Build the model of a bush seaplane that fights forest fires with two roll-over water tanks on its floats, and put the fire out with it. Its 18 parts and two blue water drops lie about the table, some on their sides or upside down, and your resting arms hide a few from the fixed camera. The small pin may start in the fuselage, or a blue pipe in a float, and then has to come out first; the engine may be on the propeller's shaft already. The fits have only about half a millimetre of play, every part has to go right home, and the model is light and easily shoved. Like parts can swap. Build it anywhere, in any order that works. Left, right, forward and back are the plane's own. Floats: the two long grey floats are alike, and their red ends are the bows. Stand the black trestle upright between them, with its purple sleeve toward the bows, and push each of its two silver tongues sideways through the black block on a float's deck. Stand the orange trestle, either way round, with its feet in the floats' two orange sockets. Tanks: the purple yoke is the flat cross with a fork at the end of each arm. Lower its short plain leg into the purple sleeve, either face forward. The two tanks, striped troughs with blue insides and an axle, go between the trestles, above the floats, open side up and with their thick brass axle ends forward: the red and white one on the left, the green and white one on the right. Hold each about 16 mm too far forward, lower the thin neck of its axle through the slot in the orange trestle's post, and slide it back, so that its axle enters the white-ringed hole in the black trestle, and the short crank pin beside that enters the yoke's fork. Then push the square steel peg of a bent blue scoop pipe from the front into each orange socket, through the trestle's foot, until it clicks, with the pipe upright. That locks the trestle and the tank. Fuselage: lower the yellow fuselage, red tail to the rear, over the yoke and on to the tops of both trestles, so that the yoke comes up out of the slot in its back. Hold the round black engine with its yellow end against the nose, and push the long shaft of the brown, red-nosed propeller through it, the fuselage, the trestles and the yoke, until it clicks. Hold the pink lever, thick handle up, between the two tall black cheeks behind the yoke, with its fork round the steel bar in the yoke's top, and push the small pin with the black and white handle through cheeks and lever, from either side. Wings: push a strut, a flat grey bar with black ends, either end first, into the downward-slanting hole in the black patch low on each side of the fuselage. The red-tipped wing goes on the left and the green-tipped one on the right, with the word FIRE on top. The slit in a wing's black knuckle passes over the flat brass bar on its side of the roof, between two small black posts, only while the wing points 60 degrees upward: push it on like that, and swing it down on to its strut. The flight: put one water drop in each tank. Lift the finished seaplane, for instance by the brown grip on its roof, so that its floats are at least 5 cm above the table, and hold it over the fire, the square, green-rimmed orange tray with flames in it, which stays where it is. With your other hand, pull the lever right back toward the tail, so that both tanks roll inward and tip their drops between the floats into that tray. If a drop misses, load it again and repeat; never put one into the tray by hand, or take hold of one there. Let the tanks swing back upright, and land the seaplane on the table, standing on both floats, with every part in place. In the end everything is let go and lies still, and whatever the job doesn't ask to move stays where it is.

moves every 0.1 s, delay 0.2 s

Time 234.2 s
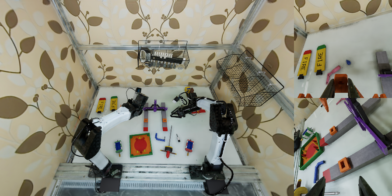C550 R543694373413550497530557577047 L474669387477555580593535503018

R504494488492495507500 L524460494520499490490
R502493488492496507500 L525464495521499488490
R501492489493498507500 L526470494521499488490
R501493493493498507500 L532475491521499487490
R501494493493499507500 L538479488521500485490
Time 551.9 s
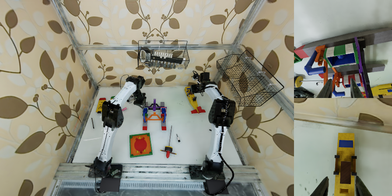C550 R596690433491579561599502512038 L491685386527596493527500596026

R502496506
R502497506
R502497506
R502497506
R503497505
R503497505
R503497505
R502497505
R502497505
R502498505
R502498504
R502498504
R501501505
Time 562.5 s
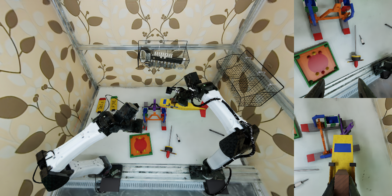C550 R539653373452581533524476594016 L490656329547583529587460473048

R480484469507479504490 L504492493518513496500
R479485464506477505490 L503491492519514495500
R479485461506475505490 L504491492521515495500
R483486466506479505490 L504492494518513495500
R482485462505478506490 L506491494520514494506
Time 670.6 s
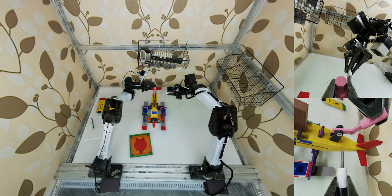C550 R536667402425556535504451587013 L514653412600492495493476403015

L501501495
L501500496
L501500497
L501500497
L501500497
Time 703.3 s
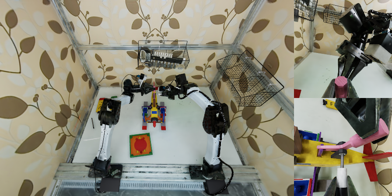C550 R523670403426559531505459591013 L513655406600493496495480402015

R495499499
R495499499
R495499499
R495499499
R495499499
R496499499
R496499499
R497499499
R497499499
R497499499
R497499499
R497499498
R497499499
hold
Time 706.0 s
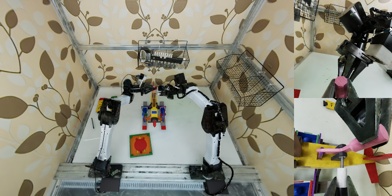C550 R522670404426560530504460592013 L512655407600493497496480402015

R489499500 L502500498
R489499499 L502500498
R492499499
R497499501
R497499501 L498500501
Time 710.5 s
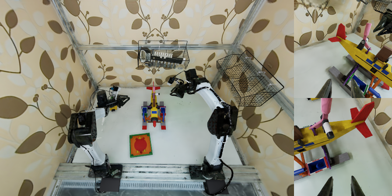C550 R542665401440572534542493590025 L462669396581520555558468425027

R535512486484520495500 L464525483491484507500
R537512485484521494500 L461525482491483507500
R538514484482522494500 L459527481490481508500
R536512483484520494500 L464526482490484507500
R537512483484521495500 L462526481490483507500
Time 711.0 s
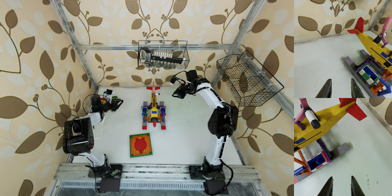C550 R548669401448579534560505580025 L448674392565530570576469443027

R538514482483523494500 L460528480490482508500
R535512482485520494500 L465528480490484506500
R537512481484522494500 L462527479490483507505
R538513480484523494500 L460527479490481507505
R537512481485521494500 L465526479490484506500
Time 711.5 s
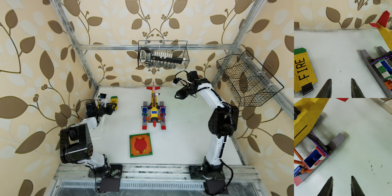C550 R553673400456583534574512567025 L436678388548539579588472461028

R538512480485522494500 L463527478490483507500
R539511479485523494500 L460528477489481507500
R536510479486520494500 L465527477490484506500
R538511478486522493500 L463527476490482507500
R539511477485524493500 L461527476489481507500
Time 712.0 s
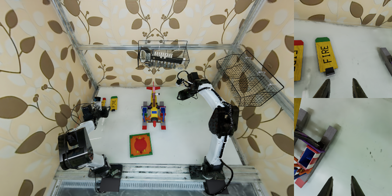C550 R559677399465588532586517548025 L423683384527547584596477482032

R537510477486521493500 L466525477490484506500
R539509476486522493505 L463525476490482506500
R540510475486524493505 L461527474489481506500
R537509476487521493500 L467526475490483505500
R538509474487522493500 L464525474490482506500
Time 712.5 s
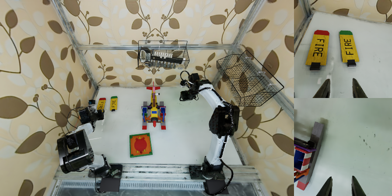C550 R565680398474592530595518527028 L410688380505554584599485504032

R539508474487524492500 L461526473490481506500
R537507474487521492500 L466523476491483505500
R539507473487523492500 L463525477491482505505
R541508471487525491500 L462528478491481506505
R544509470486529490500 L464536481491483504500
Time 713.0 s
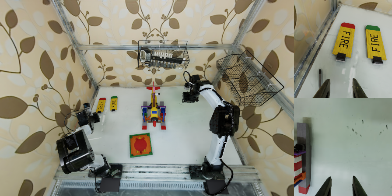C550 R570683395483595526598517504029 L398691375483559579597494525033

R546509468486531489500 L469540485492485503500
R547509467487531489500 L481538490494491501500
R548511466487531489500 L489533492495495500500
R548513465487532488500 L494523491497497500500
R548512465488532487500 L496516490497498499500
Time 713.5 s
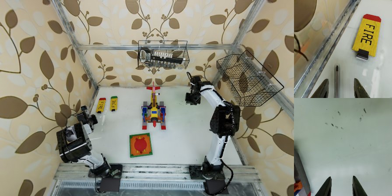C550 R578687392495598521596511474029 L388701373469563572592500539036

R547512464488532487500 L497513488497498499500
R547513463488532486500 L498514487496498499500
R548513462489532486500 L498515487495498498500
R547514460489531485500 L499515486495498498500
R547514459489531484500 L499516486495498498500
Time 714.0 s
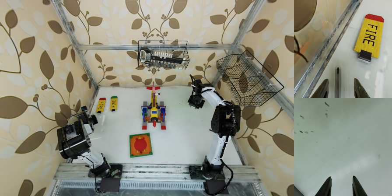C550 R589693386510599513580500440029 L387702374468561572592500540036

R547511461491531484500 L499516486495498498500
R547509461492531483500 L499516486495498498500
R547509460492531482500 L499516486495498498500
R546508460492530481500 L499516486495498498500
R545507459493529481500 L499514488495498498500
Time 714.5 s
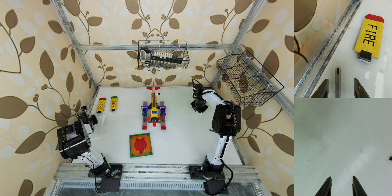C550 R597698380522597504558490419029 L387702374468561572592500540036

R545507458493529481500 L499510492496499499500
R545507456493529480500 L500506495
R545504457494529479505 L501505496
R544504456494528478505 L501505496
R543503455494528478500 L501505496
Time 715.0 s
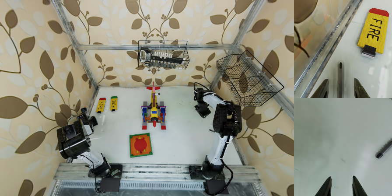C550 R607702372537593495523485404031 L387705372468563570591500542036

R542502454494527477500 L501505496
R542501453494526477500 L501505496
R541500452495526476500 L501504496
R540498452495525475500 L501504497
R539496452496524475500 L501503498
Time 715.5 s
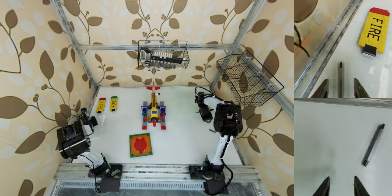C550 R615705365548587486493488401034 L387705372468564570591500542036

R538495453496523474500 L501502499
R537493454496521475500
R531492461494515479500
R528493464493511483500
R525495467492508486500
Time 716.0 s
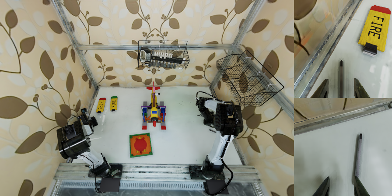C550 R623708356559577476464499407034 L387706371468565569591500542036

R524497466490506487500
R523497467489505488500
R521495470488504490500
R519494471488503492500
R519495471487502493500
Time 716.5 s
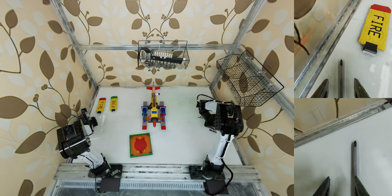C550 R626710353564572474456507411034 L387706371468565569591501542036

R518497469486501493500
R517496469485501494500
R516494470485500494500
R515491472486500494500
R514490472486500494500
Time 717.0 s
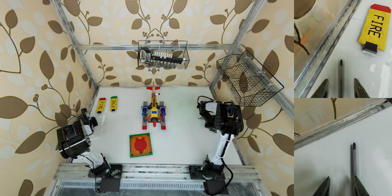C550 R628712352564572473454508412034 L387706371468565569591501542036

R514490472486500494500
R514490472486500494500
R514489472486500494500
R514489472485500494500
R514489472485500494500
R514489472485500494500
R514489472485500494500
R514489472485500494500
R512490473486500495500
R508491478487499496500
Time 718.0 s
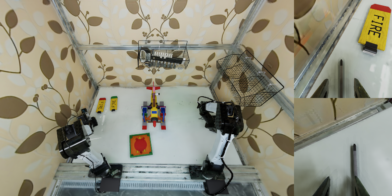C550 R629712350565570471453508412034 L387706371468565569591501542036

R504492485490498498500
R502493488492498499500
R501494489493499499500
R501494489493499500500
R501494490493499500500
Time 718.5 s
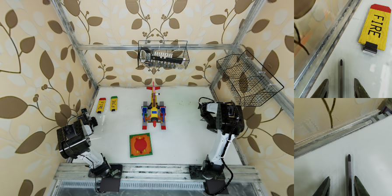C550 R631711347567567468453504412034 L387706371468565569591501542036

R501494490493499500500
R501494490493499500500
R501494490493499500500
R501494490493499500500
R501495492494499500500
R501496494496499500500
R501498497
R501498499
hold
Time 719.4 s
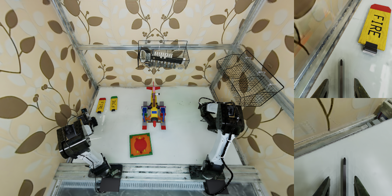C550 R631710345567565465454500411034 L387706371468565569591501542036

hold
hold
R499499497500500499519 L501500503501500500516
R497500495501500499519 L502501506501499500516
R495502489501500499519 L506505511502499500519
R494503486502500499510 L507506516503499501511
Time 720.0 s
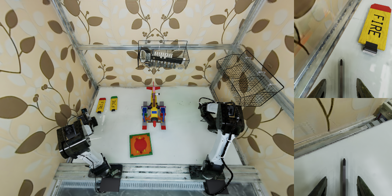C550 R631710345567565464454499411047 L387707371468565569591501542048

R496500492504501499505 L505501516504499501506
R497500499507501499500 L502500514504499502500
R497501503508501498500 L499497514505498502500
R497502502508501498500 L499498514505499502500
R497503504507501498500 L499499512505499501500
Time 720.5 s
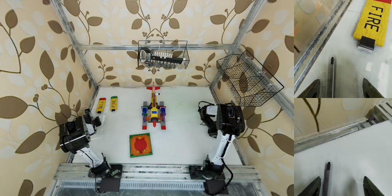C550 R630712338567563460454493412061 L390712373469567567591501541062

R498503506508500498500 L497497510505499501500
R498504507507500499500 L497498509505499501500
R498504506506500499500 L498496508504499501500
R498503508506500499500 L498498507504499501500
R498504506505500499500 L499499505
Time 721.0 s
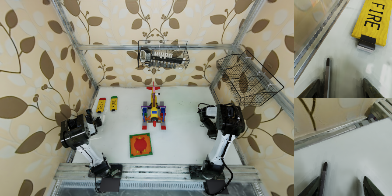C550 R630714337567563461454494412061 L391715374469567568591501541062

R498503505505500499500 L499499505
R498503505504500499500 L500499503
R498502505504500499500 L501499502
R498502505504500499500 L501499502
R498501505504500499500 L501499502
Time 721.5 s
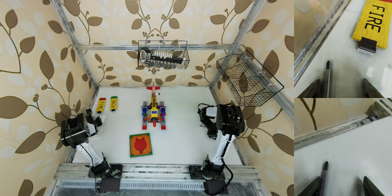C550 R630714337567563462454496412061 L390715375468565569591501541062

R498501505504500499500 L501499502
R498501505504500499500 L501499502
R498501505504500499500 L501499502
R498501505504500499500 L501499502
R498501504503501499500
R499501503
R500501502
hold
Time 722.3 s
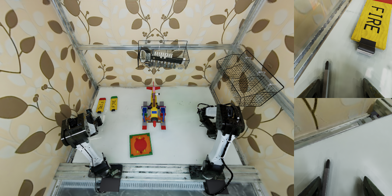C550 R629715338568563463454498411061 L390715376468565569591500542062

hold
hold
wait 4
R500499501 L500499500499500500496
hold
R500498500500500501491 L500498500499500500492
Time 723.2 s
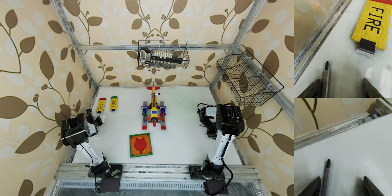C550 R629715338568564463453499412061 L390715376468564569591500542062

R499497500500500501491 L500497500499500500494
R499496500500500501490 L500496500499500500492
R500496499500500501494 L500495500499500500495
R499495499500500501492 L500495500499500500492
R499494499500500501494 L501494500499501500494
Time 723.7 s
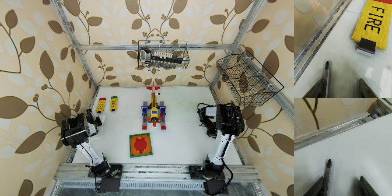C550 R629715338568564463453499412049 L390715376467565569591501542050

R499494499500500501492 L501493501500501500492
R499493499500500501494 L501492501500501499495
R499492499500500501492 L501491501500501500492
R499491498500500501495 L501491502500501500494
R499491498500500501492 L500490502501501500492
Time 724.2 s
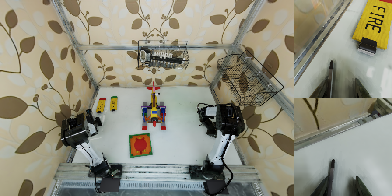C550 R629715339568564463453499412037 L390715375467565568590501543038

R499490498500500501494 L500489503501501500495
R499490498 L499489503
R499490499 L499489503
R499491499 L499489504
R499491499 L499489504
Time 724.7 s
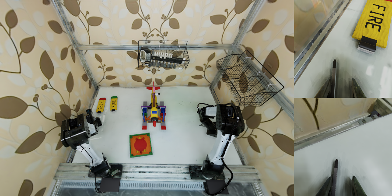C550 R629714338568564463453499412028 L391715375468566568590501543029

R499491499 L498489505
R499491499 L498489505
R499491499 L498488505
R499491499 L498489505
R499491499 L498488505
R499493499 L498488505
R499496499 L498488505
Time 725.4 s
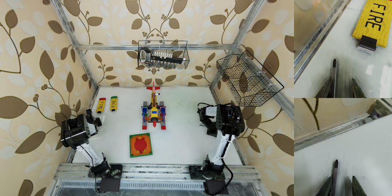C550 R629713339568564464453500412028 L391715375468566567590501543029

L498489505
L498488505
L498489505
L498491505
L498492504
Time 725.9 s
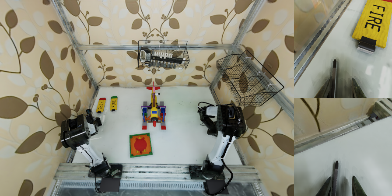C550 R629712338568564464453500412028 L391714375468566568590501543029

L498492505
L498492505
L499492505
L498492505
L498492504
L498492504
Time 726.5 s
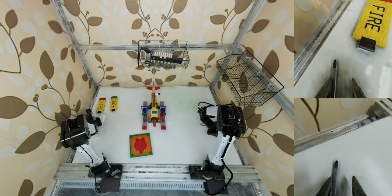C550 R629712338568564464453499412028 L391714375468566568590501543029

L498492505
L499492505
R500500500500500500512 L499492505
R500500500500500500512 L500493505
R500502500500500500507 L501493505502501501494
R500504501 L502493506502501501494
R500505501 L503493506
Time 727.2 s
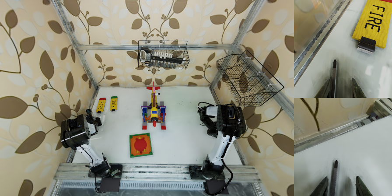C550 R629712338567564463453499412039 L391714375468566568591501542028

R500507501 L503493506502502501500
R500508500 L503493506
R500510500 L502493506
R500510500 L503493506
R500509499 L503493506502502501500
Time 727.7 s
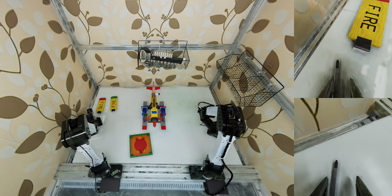C550 R629712338567564464453500412039 L392714375469566568591501541024

R500509499 L502493506
R500509498 L502493505
R500509498 L501493505
R500509498 L500493505
R500509498 L499493504
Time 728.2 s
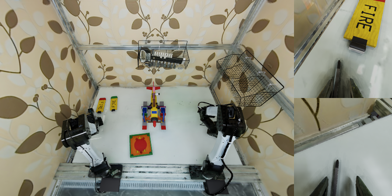C550 R629712339567565464453500412039 L394714376470566569592501539024

R500509498 L499493504
R500508497 L499493504
R500507497 L499493504
R500503498 L498493504
R500502498 L498494504
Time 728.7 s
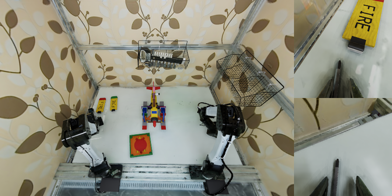C550 R629714339567565464453500412039 L394714376470566569592501539024

R500502498 L498494503
R500501498 L498494503
R500501498 L498494503
R500501498 L498494503
R500501498 L498494503
R500501498 L498495503
R500501498 L498496503
R500501498 L499497502
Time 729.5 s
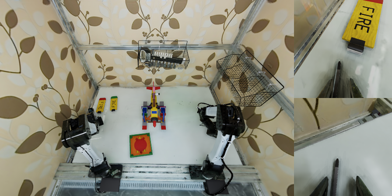C550 R629714339567565464453500412039 L394713377470566569592501539024

L499498502
L499499501
hold
hold
hold
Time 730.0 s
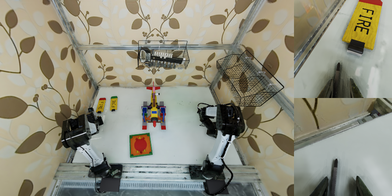C550 R629714338567564464453500412039 L394713377470565570592501539024

hold
hold
hold
hold
hold
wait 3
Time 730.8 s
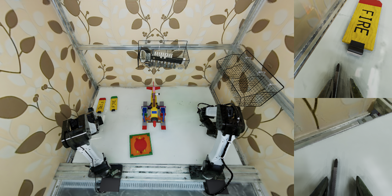C550 R629714338567564464453499412039 L394712377470565570592501539024

R500501501501500503500 L501504496495502498500
R499503502502501507500 L502508492491503496500
R499503503503501506500 L503509491491504496500
R499501506507503511492 L503509487486506494509
R499502510511504517492 L502510483481508492509
R498502509510504516495 L503508486484507493505
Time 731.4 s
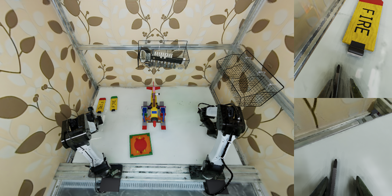C550 R629715338566566463454497411038 L393713377471568568592501538025

R497502511510504515500 L503507487485507493500
R496502514511503514500 L506512485484508493500
R497502514510503512500 L503512488487506494500
R497502514510502509500 L502512492491505495500
R497502514508501506500 L505518490492504495500
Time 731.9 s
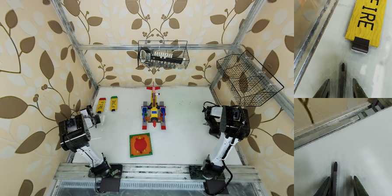C550 R630715338554576464449496414032 L391711377477577559594502533032

R497502514508501505500 L507520489493503495500
R498502514508501504500 L506518490494503496500
R498502514508501504500 L506514491495502497500
R498502513508502504500 L505514491495502497500
R498502514508502504500 L505513492495502496500
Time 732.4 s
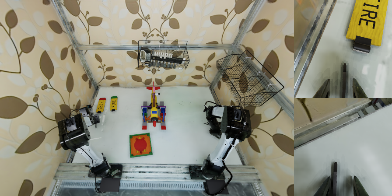C550 R630715338552578465449495414032 L391712377479579557595502531032

R498502514508502504500 L505514491495502496500
R498502514508501503500 L505514492495502496500
R497502514508501503500 L505513492495502497500
R497502514508501503500 L505513492495502497500
R497502513508501503500 L505513492496502497500
R497502513508501503500 L505513492496502497500
R497502514508501503500 L505513492495502497500
R497502513508501503500 L505513492495502497500
R497502514508501503500 L505513492495502497500
R497502513508501503500 L505513492496502497500
R497502513508501503500 L505513492496502497500
R497502514508501503500 L505511492496502497500
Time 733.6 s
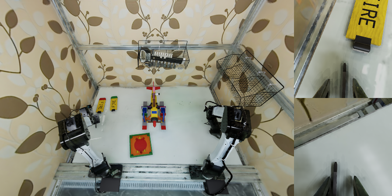C550 R630715338551578464449495414032 L391712376480580557595502531032

R497502514508501503500 L505510493496501497500
R497502514508501503500 L504510492496501497500
R497502513508501503500 L504510493497501497500
R497502514508501503500 L504509493497501497500
R498502513508501503500 L504509493497501497500
